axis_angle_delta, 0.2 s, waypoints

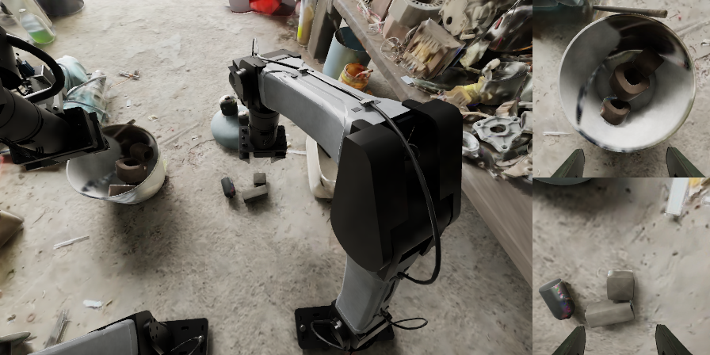R 363 -40 107, 6 1 -100, -1 -100 -1, 55. L 328 292 217, 38 13 -92, 31 -95 -1, 66. Camera 60 -10 557, 48 -8 -87, -8 -100 4

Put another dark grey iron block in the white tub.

right position: -0.8 0.2 -2.5; rotation: -0.21 0.97 -0.15 3.6; gripper: 5.4
left position: -0.7 -1.1 -1.7; rotation: -0.30 0.47 -0.83 2.5; gripper: 6.6
